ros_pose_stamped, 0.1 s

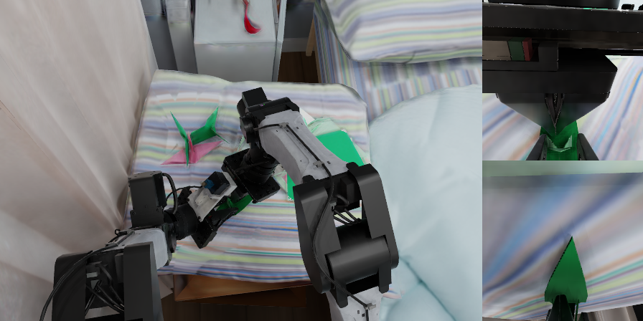R 365 24 16, -19 35 -92, -85 -52 -2, 0. L 347 42 23, 42 -75 -52, -86 -50 3, 28. Camera 71 34 793, 44 -3 -90, -5 -100 0
right_pose: {position: {x: 0.3648, y: 0.0241, z: 0.0164}, orientation: {x: -0.855, y: 0.477, z: 0.170, w: 0.108}}
right_gripper: {position: 0.0000}
left_pose: {position: {x: 0.3468, y: 0.0425, z: 0.0227}, orientation: {x: 0.758, y: -0.429, z: 0.419, w: 0.256}}
left_gripper: {position: 0.0277}

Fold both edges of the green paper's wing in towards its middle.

right_pose: {position: {x: 0.3643, y: 0.0177, z: 0.0292}, orientation: {x: -0.858, y: 0.478, z: 0.162, w: 0.097}}
right_gripper: {position: 0.0001}
left_pose: {position: {x: 0.3483, y: 0.0426, z: 0.0426}, orientation: {x: 0.753, y: -0.432, z: 0.427, w: 0.253}}
left_gripper: {position: 0.0265}
